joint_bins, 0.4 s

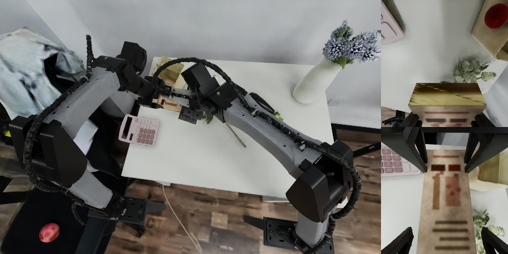R joints 46 120 106 -39 -6 -37, 369 97 160, 35 50 -79, 94 -17 30, 87. L joints -9 105 88 -56 22 -88, 391 188 140, 20 -41 -89, 94 -18 29, 57. Camera 52 -2 716, 38 12 -92, 13 -99 -7

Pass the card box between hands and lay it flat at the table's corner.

128 129 130 127 127 128 196 128 128 128 128 128 128 144
